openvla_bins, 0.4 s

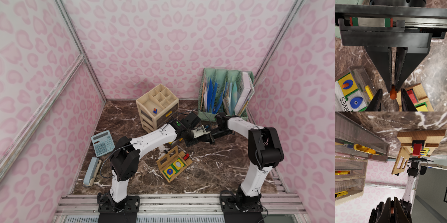R 168 161 840, -91 36 18, 24 84 -49, 7. L 149 154 824, 47 36 81, 26 82 -52, 29. Camera 887, -1 -64 -77

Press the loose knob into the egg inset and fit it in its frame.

128 128 128 128 128 128 0 129 129 127 138 125 137 75
